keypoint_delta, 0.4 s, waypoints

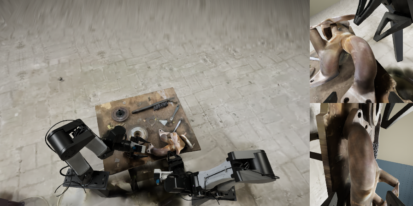R 94 916 308, -32 36 88, -15 -93 33, 64. L -25 923 350, 92 38 -1, -17 38 -91, 66. Camera 977, 1 82 57, 100 -2 0

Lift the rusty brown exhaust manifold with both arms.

R493509522501496502502505499 L525511499500497501500501493
